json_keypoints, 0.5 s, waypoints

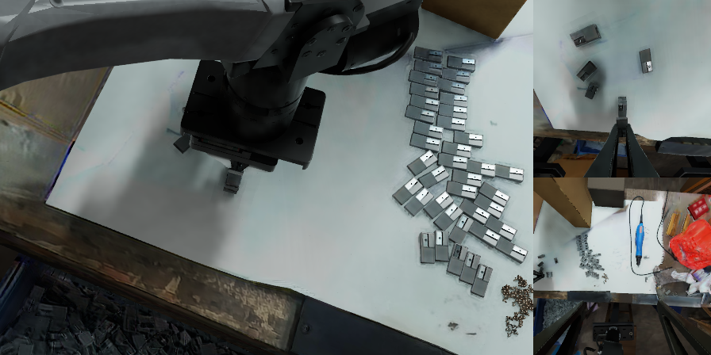R 274 -354 312, 46 -1 -89, -1 -100 1, 93. L 295 10 56, -2 0 -100, 7 -100 0, 12. Camera 1 -1 699, 41 -2 -91, 29 -95 15
{"right": {"points": [219.1, -353.3, 418.9, 275.0, -297.9, 312.1, 273.9, -411.1, 312.7]}, "left": {"points": [297.4, 10.0, 175.9, 296.5, -5.3, 55.8, 294.4, 26.3, 56.0]}}

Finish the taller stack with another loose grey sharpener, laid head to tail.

{"right": {"points": [219.1, -353.3, 419.0, 274.9, -297.8, 312.2, 273.9, -411.0, 312.8]}, "left": {"points": [298.6, 10.1, 170.3, 296.2, 0.7, 50.2, 295.1, 20.6, 50.4]}}
